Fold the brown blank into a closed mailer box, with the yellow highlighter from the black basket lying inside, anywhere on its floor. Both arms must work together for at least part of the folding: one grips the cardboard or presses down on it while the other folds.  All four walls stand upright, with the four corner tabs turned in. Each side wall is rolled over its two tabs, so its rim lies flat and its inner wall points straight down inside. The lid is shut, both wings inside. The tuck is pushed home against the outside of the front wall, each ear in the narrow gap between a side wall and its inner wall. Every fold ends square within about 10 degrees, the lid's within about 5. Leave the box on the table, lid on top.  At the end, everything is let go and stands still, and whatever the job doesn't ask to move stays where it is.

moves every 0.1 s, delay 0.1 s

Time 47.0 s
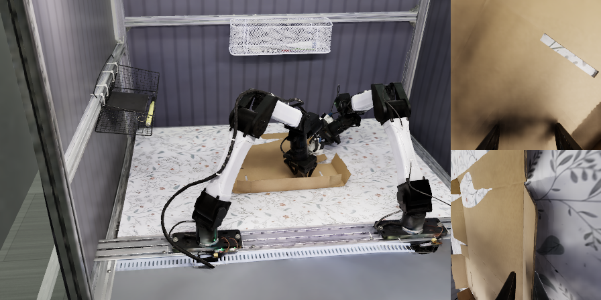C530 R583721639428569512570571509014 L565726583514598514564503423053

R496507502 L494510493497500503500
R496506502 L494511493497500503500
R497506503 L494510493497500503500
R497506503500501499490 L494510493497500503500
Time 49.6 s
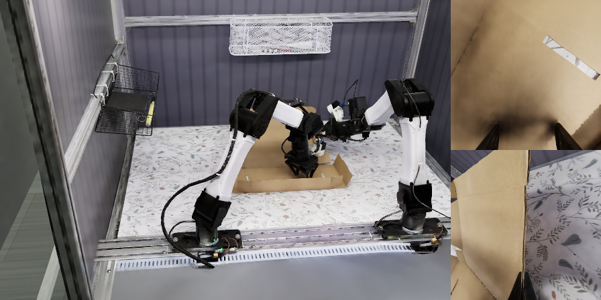C530 R585703629429547552570557544002 L566726582514598514563502422053

R497480461511493503500 L491510497497499503500
R496486469507493502500 L491510497497499503500
R495490477504493501500 L492510496497500503500
R495493483501494501500 L492510496497500503500
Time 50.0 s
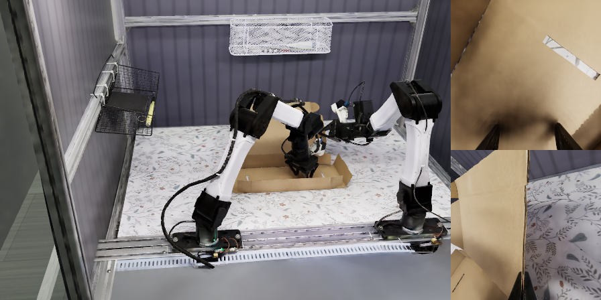C530 R586698623428540556568553550002 L566726582514598514563502422053

R495494484501494501500 L492510496497500503500
R495493484501494501500 L492510496497500504500
R495494484500494501500 L492510496497500504500
R495494486500494501500 L492510496497500504500
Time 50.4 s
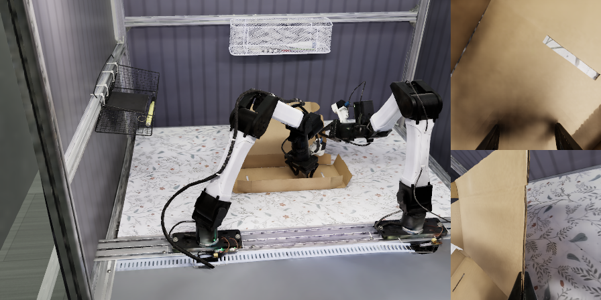C530 R586698622428540557568553551002 L566726582514598514563502422053

R495495489500494501500 L491510496497500503500
R494496492500494501500 L491510496497500503500
R494496493500495501500 L492510496497500503500
R495496495500495501500 L492510495497500503500
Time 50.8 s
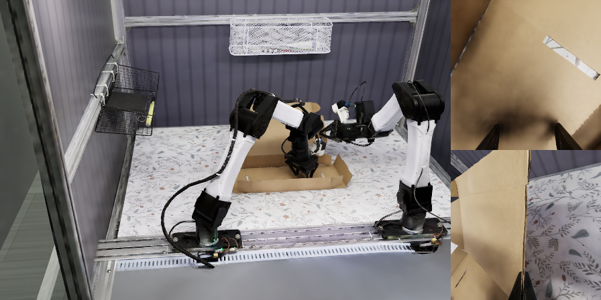C530 R586698620427540555568552551002 L566726582514598514563502422053

R495497495500496502500 L492510495497500503500
R495497496501496502500 L492510496497500504500
R495497497501497502500 L492510496497500504500
R495497498501497501500 L491510496497500503500
